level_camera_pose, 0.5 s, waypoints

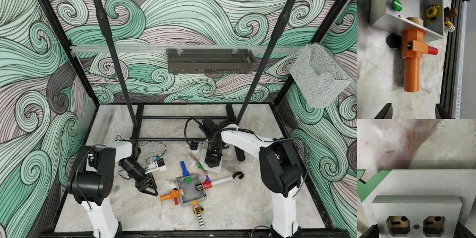R 172 799 398, 1 100 -1, 27 0 96, 75. L -95 787 242, 64 62 -45, 21 -70 -68, 45. Camera 844, 1 78 63, 100 -1 0
R543700349501600499527500596075 L476697311564562455521430432045

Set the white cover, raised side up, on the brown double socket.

R541701350498600500526501597034
